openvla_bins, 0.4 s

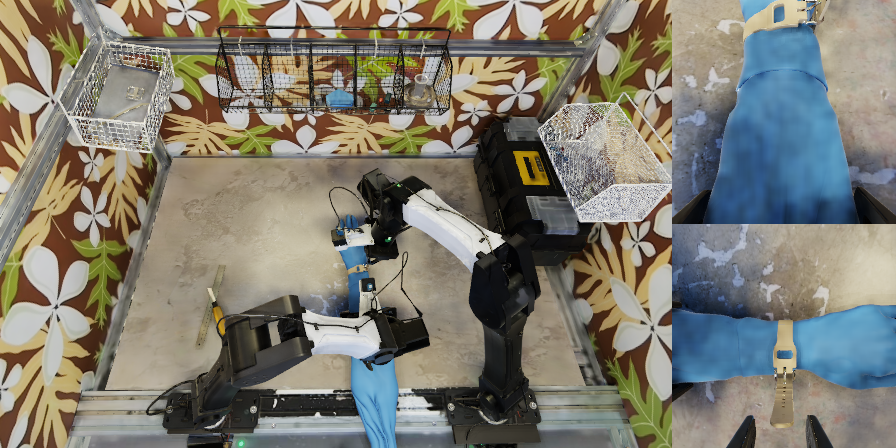R 83 78 938, -24 57 79, -10 -82 57, 29. L 70 219 945, -9 -17 98, 99 -7 8, 83. Camera 943, 1 -54 -84

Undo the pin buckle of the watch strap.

132 134 137 126 123 133 82 128 128 128 128 128 128 118
